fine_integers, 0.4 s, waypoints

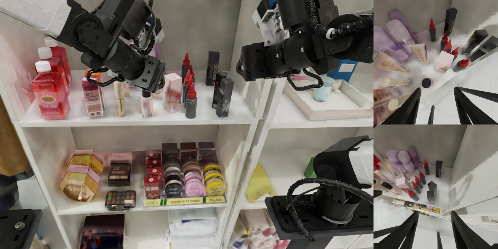R 260 -212 178, 81 17 -56, 21 -98 0, 61. L 306 15 122, 64 -39 -67, -53 -85 -2, 61. Camera -257 2 420, 79 -12 -61, -10 -99 5
26022,-21158,17752,-26780,-2788,-14203,6050,30560,1469,12212,25839,-7595,11622,6062

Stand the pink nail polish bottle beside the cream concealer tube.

26013,-21171,17731,-26804,-2788,-14183,6018,32181,-698,13352,23730,-9902,11488,6094
